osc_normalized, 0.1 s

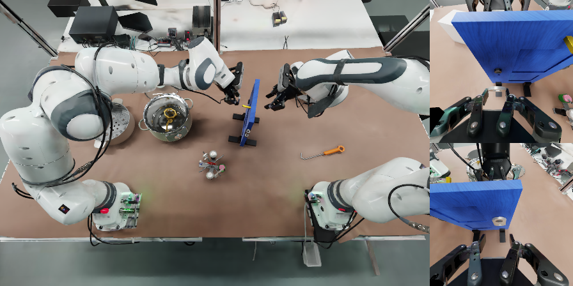R 426 -231 218, 11 53 -84, 98 -21 -1, 58. L 459 -85 190, -10 -51 -85, -98 20 0, 44. Camera -51 22 935, 35 1 -94, 0 -100 -1

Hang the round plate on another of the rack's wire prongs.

[0.000, 0.000, 0.000, 0.000, 0.000, 0.000, -0.35, -0.001, 0.000, 0.004, 0.000, 0.000, 0.000, 0.90]
